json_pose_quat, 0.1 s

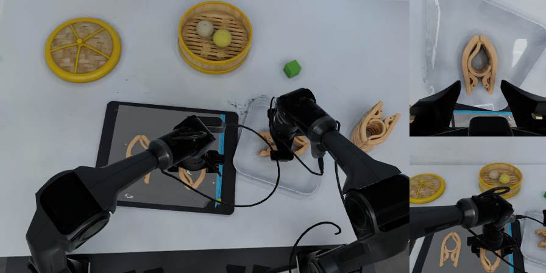R 301 -210 46, -1 0 -100, -100 3 1, 84. L 240 5 38, -1 1 -100, 4 100 1, 68. Camera 3 26 901, 34 -6 -94, -3 -100 5
{"right": {"position": [0.301, -0.210, 0.046], "rotation": [0.006, 0.695, -0.719, -0.003], "gripper": 0.084}, "left": {"position": [0.240, 0.005, 0.038], "rotation": [0.005, -0.021, -1.000, -0.005], "gripper": 0.068}}

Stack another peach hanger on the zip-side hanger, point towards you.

{"right": {"position": [0.302, -0.211, 0.037], "rotation": [0.003, 0.697, -0.717, -0.001], "gripper": 0.086}, "left": {"position": [0.241, 0.005, 0.030], "rotation": [0.007, -0.021, -1.000, -0.004], "gripper": 0.062}}
